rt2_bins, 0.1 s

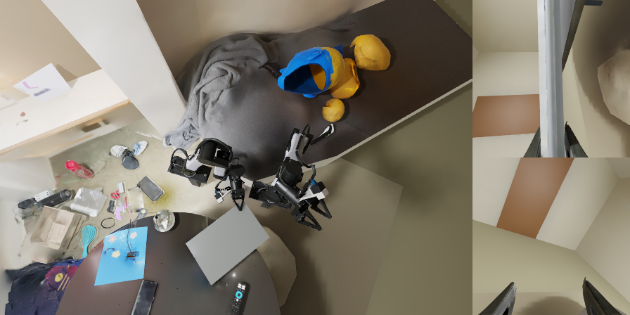R -129 -370 407, -49 -86 17, -74 51 45, 66. L -120 -89 30, -89 -45 -9, 7 6 -100, 20. Camera -290 -124 1223, 33 10 -94, 30 -95 0

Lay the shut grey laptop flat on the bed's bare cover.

0 128 128 128 128 128 128 68 132 126 129 129 129 129 255
